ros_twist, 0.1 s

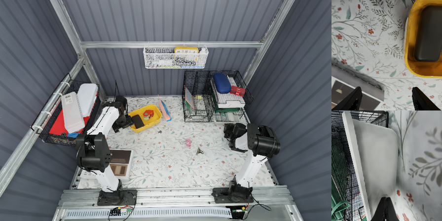R 434 -389 30, 89 -6 -45, -45 3 -89, 0. L 358 303 129, 15 8 -99, 51 -86 1, 73. Camera -123 55 895, 63 -1 -78, -2 -100 0

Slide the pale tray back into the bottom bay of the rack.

right_twist: {linear: {x: 0.109, y: -0.005, z: -0.002}, angular: {x: 0.01, y: 0.04, z: 0.00}}
right_gripper: {position: 0.000}
left_twist: {linear: {x: 0.000, y: 0.000, z: 0.000}, angular: {x: 0.00, y: 0.00, z: 0.00}}
left_gripper: {position: 0.072}
